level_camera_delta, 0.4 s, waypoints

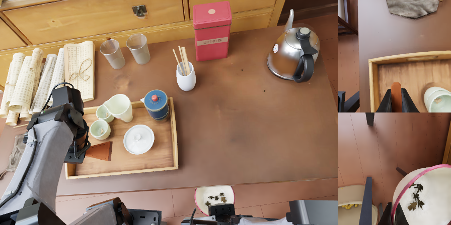R 30 777 33, -18 94 29, -5 -31 95, 6. L -372 607 200, -49 87 0, 1 1 100, 14. Camera 714, -13 89 45, 99 15 0

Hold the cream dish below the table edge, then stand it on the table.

R505500470500500500494 L502502500500501499486
